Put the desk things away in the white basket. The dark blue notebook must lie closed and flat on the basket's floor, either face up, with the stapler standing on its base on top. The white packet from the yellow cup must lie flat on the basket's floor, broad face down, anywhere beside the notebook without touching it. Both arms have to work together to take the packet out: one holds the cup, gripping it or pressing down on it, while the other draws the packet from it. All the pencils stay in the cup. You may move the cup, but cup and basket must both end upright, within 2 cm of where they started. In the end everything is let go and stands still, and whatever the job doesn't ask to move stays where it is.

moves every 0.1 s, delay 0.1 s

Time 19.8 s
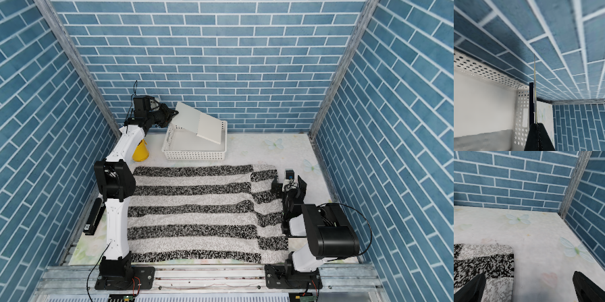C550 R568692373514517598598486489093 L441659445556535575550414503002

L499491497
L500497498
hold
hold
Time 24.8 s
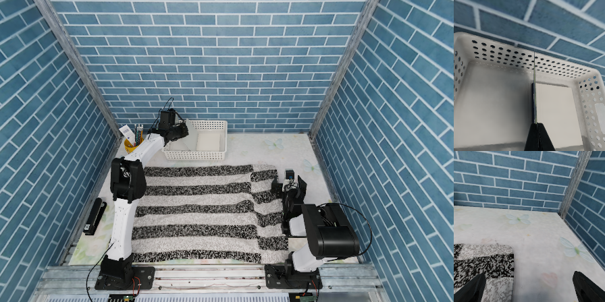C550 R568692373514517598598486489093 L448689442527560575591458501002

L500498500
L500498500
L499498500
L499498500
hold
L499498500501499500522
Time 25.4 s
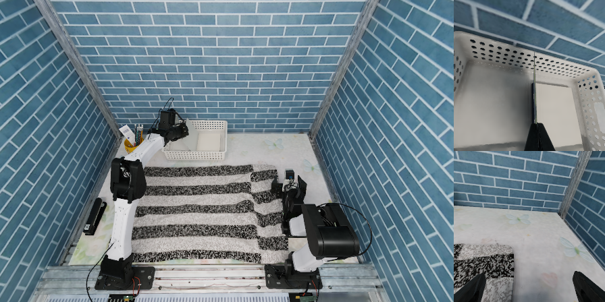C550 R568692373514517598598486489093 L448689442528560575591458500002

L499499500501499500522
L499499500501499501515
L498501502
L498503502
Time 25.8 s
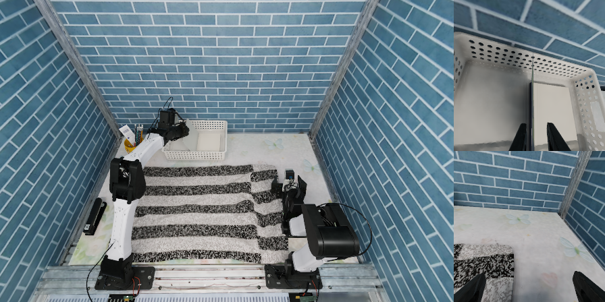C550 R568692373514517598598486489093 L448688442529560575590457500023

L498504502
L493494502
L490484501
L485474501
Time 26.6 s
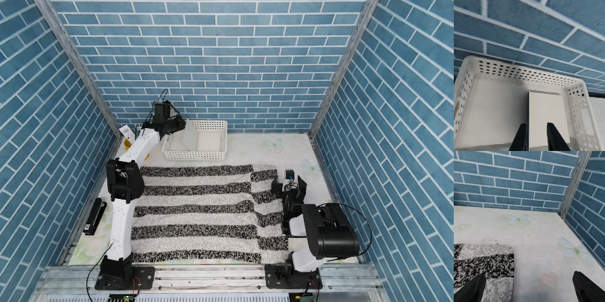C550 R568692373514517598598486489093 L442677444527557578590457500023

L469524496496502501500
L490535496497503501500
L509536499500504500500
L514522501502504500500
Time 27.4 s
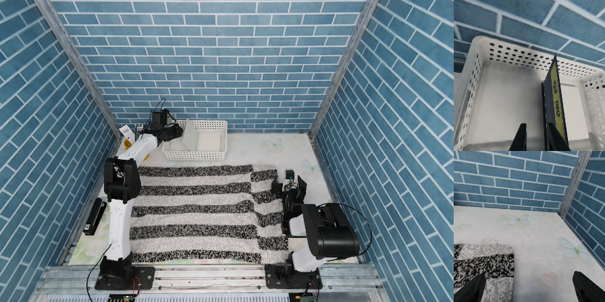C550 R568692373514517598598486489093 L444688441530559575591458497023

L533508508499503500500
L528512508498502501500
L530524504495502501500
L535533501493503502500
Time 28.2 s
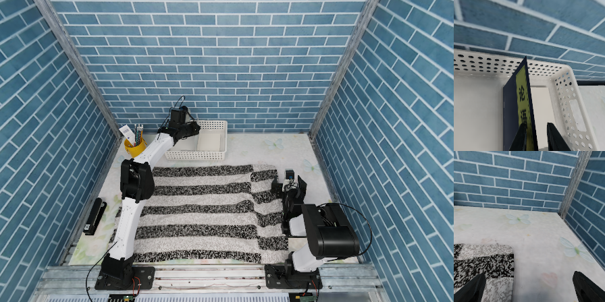C550 R568692373514517598598486489093 L465687444537556574590457487023

L527548502494502502500
L520545499494501502500
L516548498493501502500
L513549497492501502500
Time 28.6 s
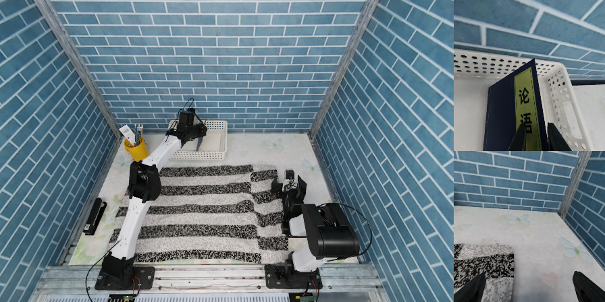C550 R568692373514517598598486489093 L473690445538554575590458485024

L513550498492501502500
L512550497492501503500
L509549496492501503500
L506546496491500503500
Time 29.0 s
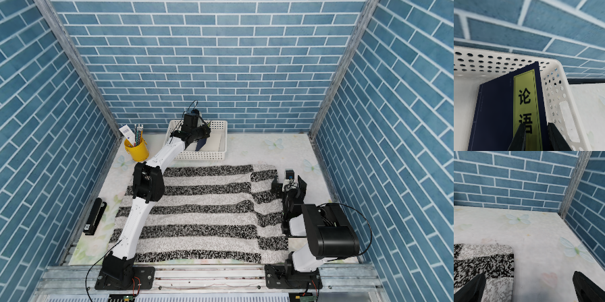C550 R568692373514517598598486489093 L477693445539554575589458484024

L506546496491500502500
L507546496491500502500
L506546495491500503500
L504544495491500503500
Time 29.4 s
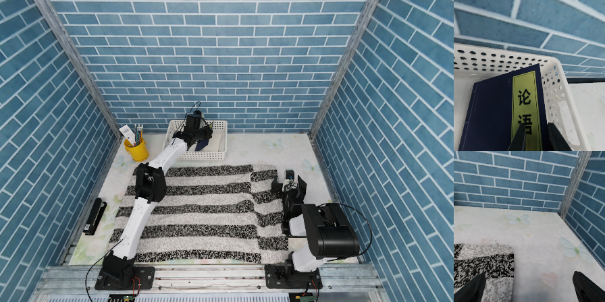C550 R568692373514517598598486489093 L479694446539554575589458483024

L501542495491500503500
L499540495492500503500
L497538495492499503500
L497538495492499503500
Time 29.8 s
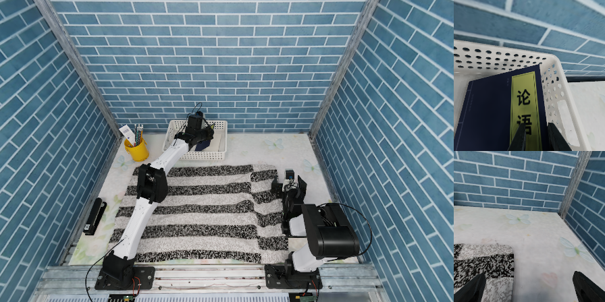C550 R568692373514517598598486489093 L481696445540554574589458483024

L497539495492499503500
L497537495492500503500
L497536495492500502500
L497532495492500502500
L492521497494499502500
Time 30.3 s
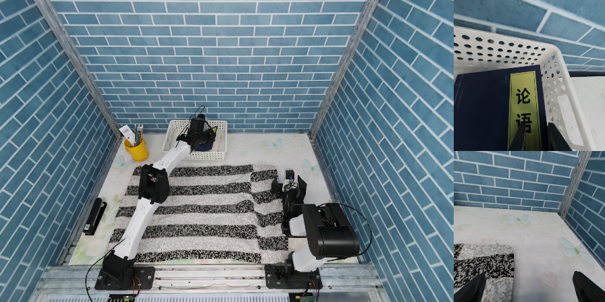C550 R568692373514517598598486489093 L483703443541558570589458483024

L491506501498498501500
L496488504503499500500
L501480506505500499500
L505479504505500498500
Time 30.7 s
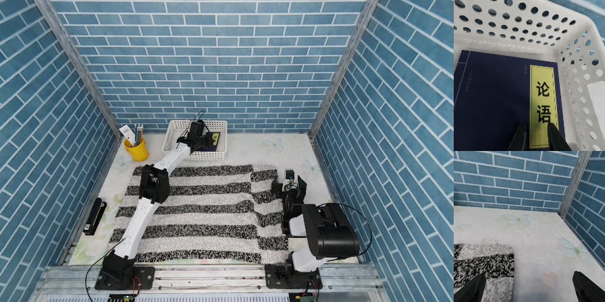C550 R568692373514517598598486489093 L480710443537564567591459488024

L506479504505501498500
L505482503505501498500
L504482504505500498500
L503484503504500499500
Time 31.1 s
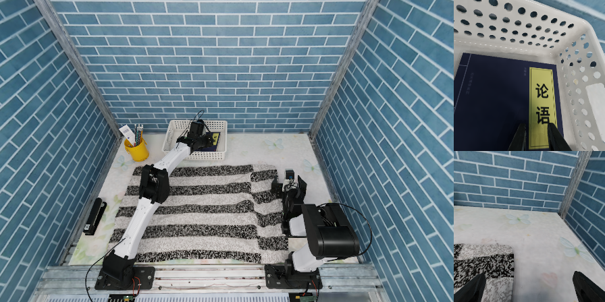C550 R568692373514517598598486489093 L480709443538562569590459487024

L502487502
L501488501
L501488501
L501490500
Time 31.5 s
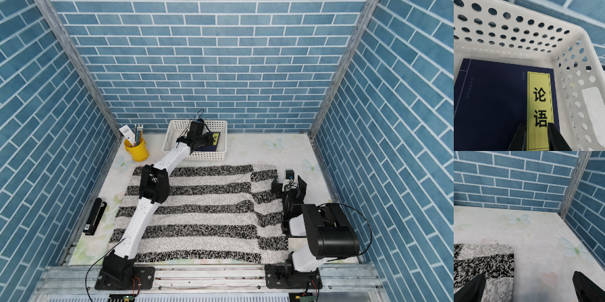C550 R568692373514517598598486489093 L480707444538561569590459487024

L501493500
L501497500
hold
L501504499
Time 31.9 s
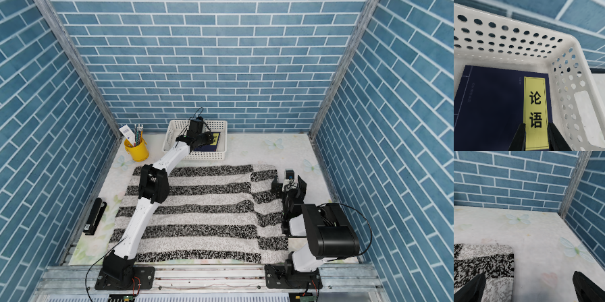C550 R568692373514517598598486489093 L480704444538559571590458487024

L500506498
L500506498
L500506498
L498493495
L497480491
L494465486
L491452483
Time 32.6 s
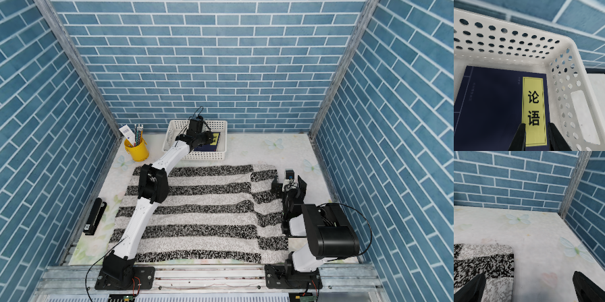C550 R568692373514517598598486489093 L479700443538560570590459487024

L483461476500499502500
L475478470499498504500
L468495467498497506500
L476499481501498504500
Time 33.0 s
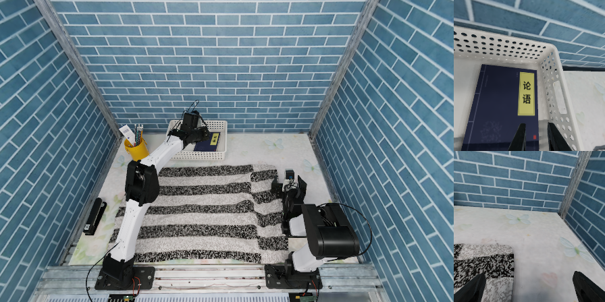C550 R568692373514517598598486489093 L474688432536563569591461488024

L475499484502498504506
L470498483502497505506
L464497476501496506500
L470492483503497504500
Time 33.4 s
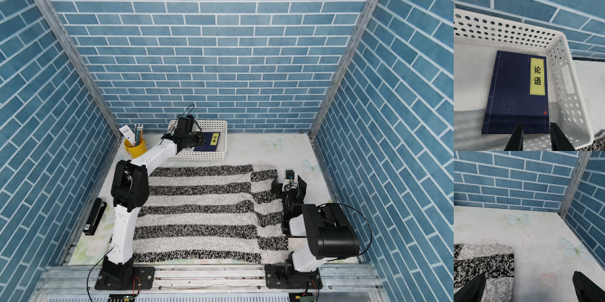C550 R568692373514517598598486489093 L467689423531566569593465491029

L471490483504497504500
L470494481503497504500
L465500474501496505500
L471501481501497504500
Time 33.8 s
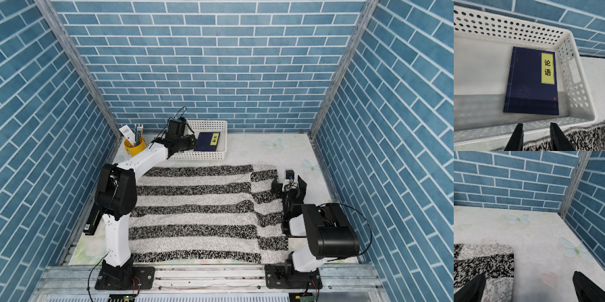C550 R568692373514517598598486489093 L459685415527566570595469493029

L471499481501497504507
L470500479501497504507
L466504472500497505500
L472503480500497504500
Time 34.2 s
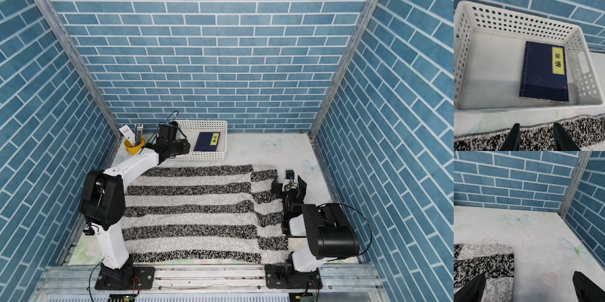C550 R568692373514517598598486489093 L450684407523566571596472495036

L472502480501497504500
L471504478500497505500
L465508470499497505500
L471505478499497504500
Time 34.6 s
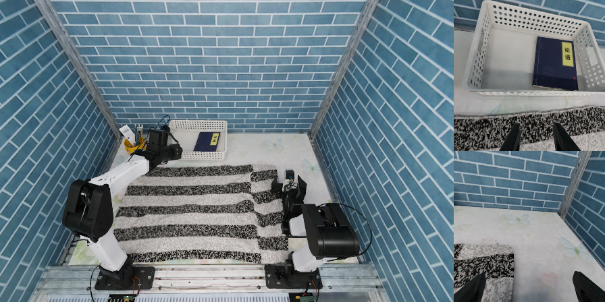C550 R568692373514517598598486489093 L442682398519566572597475498036

L471505478499497504507
L471507476499497505507
L466512468498497505500
L472510476498497504500
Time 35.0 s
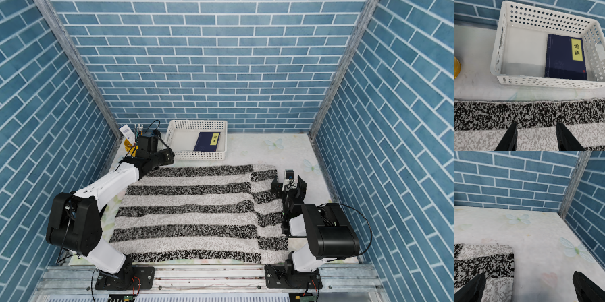C550 R568692373514517598598486489093 L433681390514566574598478501042

L473508477498497504500
L472510474498497504500
L467515466496497505500
L472513473497498504500
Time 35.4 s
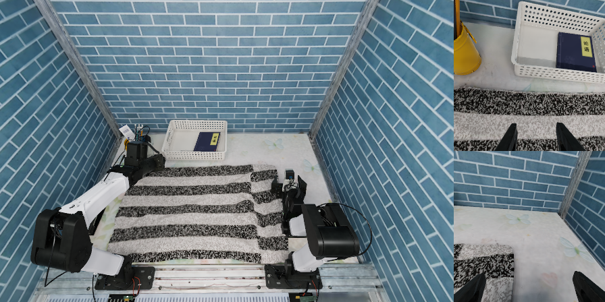C550 R568692373514517598598486489093 L425680382509565575598481504042

L474512474497498504508
L474515471496498504508
L469517465495498504500
L476515472495499503500
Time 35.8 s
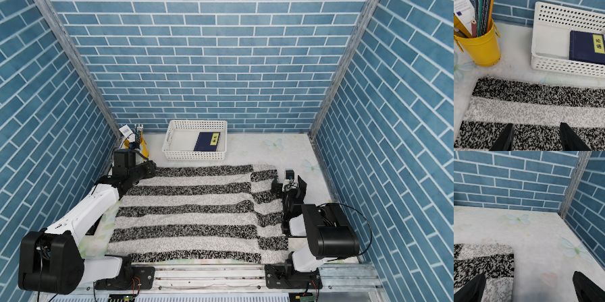C550 R568692373514517598598486489093 L415679374503564577598485509049

L477515472496499502500
L477518470495500502500
L472520464494499502500
L479516472495500502500
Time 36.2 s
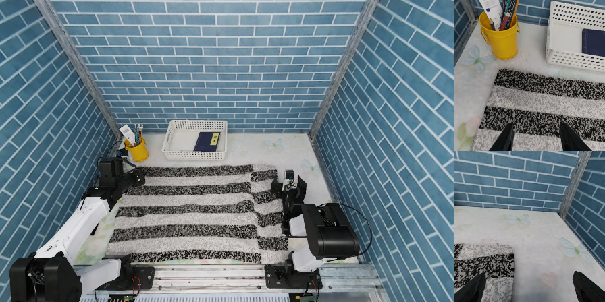C550 R568692373514517598598486489093 L406679365498563577598488513049

L482517473495501502506
L480520470495501501506
L475521464494500501500
L483518472495501501500
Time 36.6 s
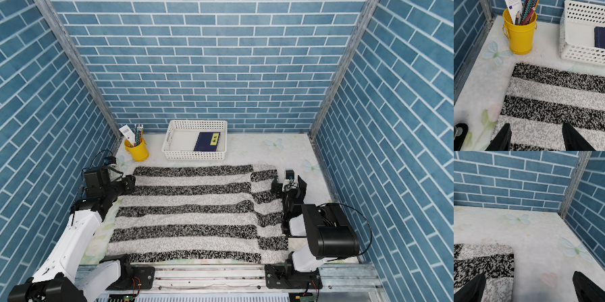C550 R568692373514517598598486489093 L396680356492562578598491517055

L486518474495502500500
L484521472495502500500
L479522468495501500500
L479521466496502500505
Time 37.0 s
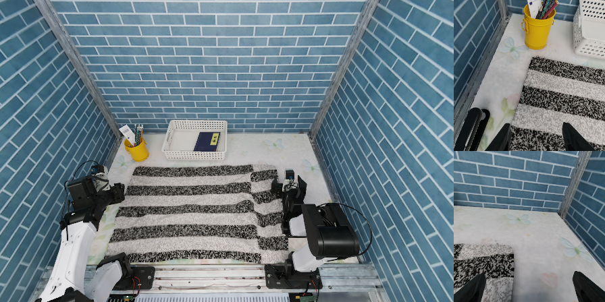C550 R568692373514517598598486489093 L388680348486561578597494522055

L481521467496504499505
L486521471496505498500
L488522472496506498500
L489522472498506498500
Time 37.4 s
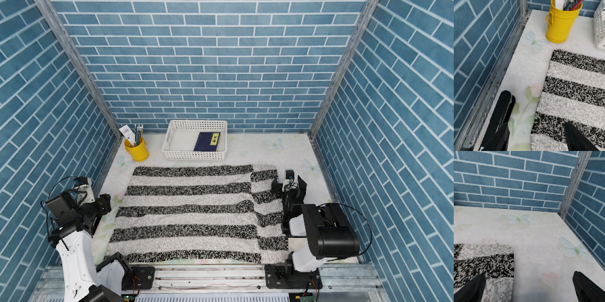C550 R568692373514517598598486489093 L376683336480561576596498527059

L492520477498506497500
L493521477499507497500
L493520479500507497500
L495519483500506497500
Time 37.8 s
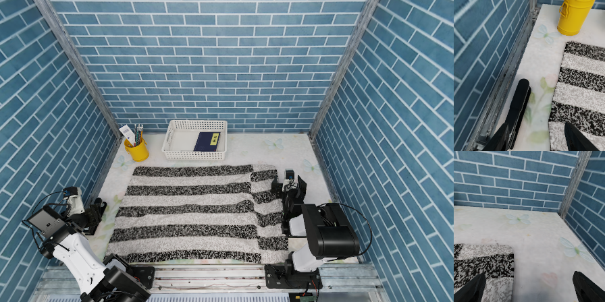C550 R568692373514517598598486489093 L370685328476561576596501529059

L498521485501507496505
L500519488502507496505
L498519488502505496500
L501517491502505496500
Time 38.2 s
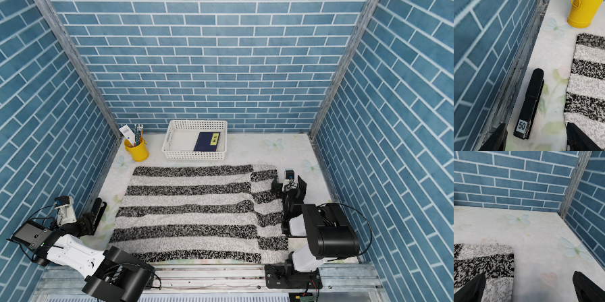C550 R568692373514517598598486489093 L364688322475562575595503530064

L506518497502505496500
L508518499503505496500
L509518501503504495500
L506516501503503496500
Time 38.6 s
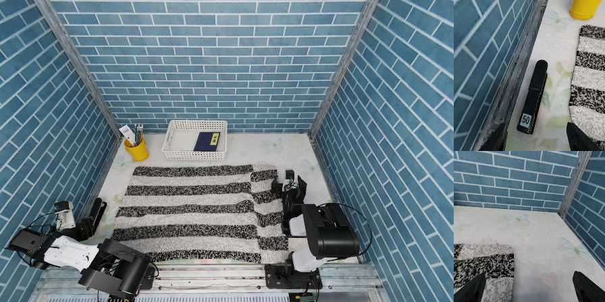C550 R568692373514517598598486489093 L364693321477562575596503528064

L504514502503502497500
L504515501503501496500
L504514501503501496500
L504512501503501496500
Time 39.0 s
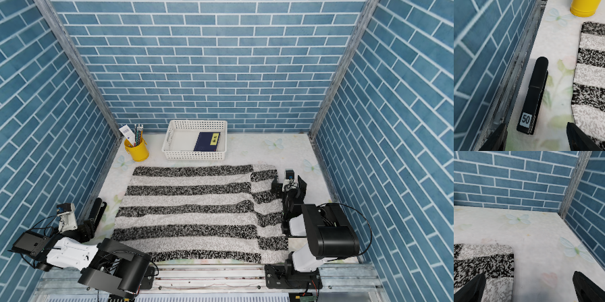C550 R568692373514517598598486489093 L364695320476562575596504528064

L505509502503502496500
L506507502503502495500
L506507502503502495500
L507507502503502495500
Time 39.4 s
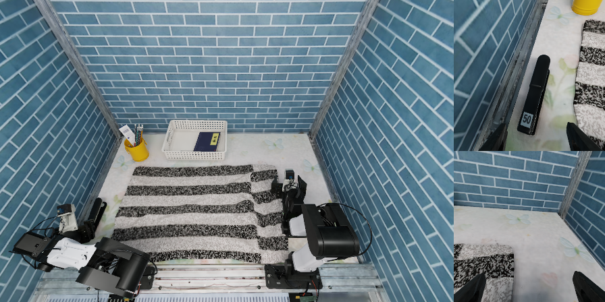C550 R568692373514517598598486489093 L364696320476562575596504528064

L507507502503502495500
L506506502503502495500
L504504502502501497500
L502501501
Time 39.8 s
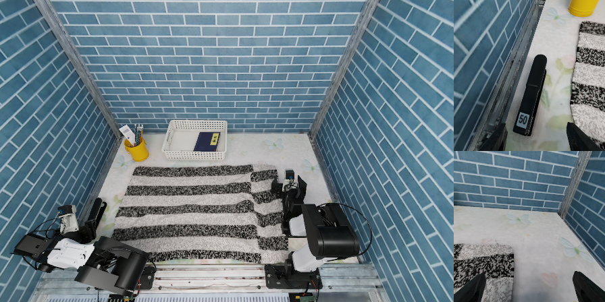C550 R568692373514517598598486489093 L365697321479561577596500527064

hold
hold
hold
hold
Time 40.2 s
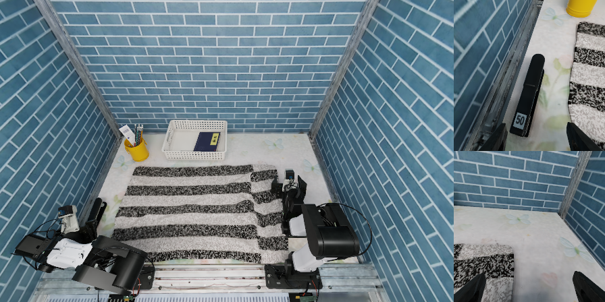C550 R568692373514517598598486489093 L366698321480560577597499526064

hold
hold
L496509509
L493518518
L489526525499498500500
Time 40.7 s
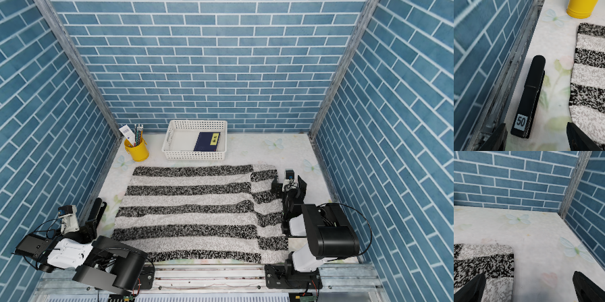C550 R568692373514517598598486489093 L366699323481559578597499524064

L483526524499495500500
L479517518499493503500
L477509516500493506500
L479507514500494506500
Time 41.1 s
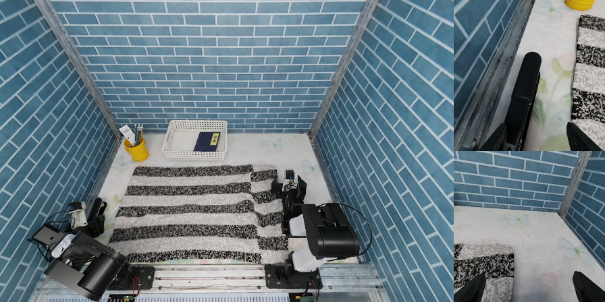C550 R568692373514517598598486489093 L364707330483561577597496524064

L484509513500495504500
L487507509500495503500
L489505508500496503500
L490505507499496503500
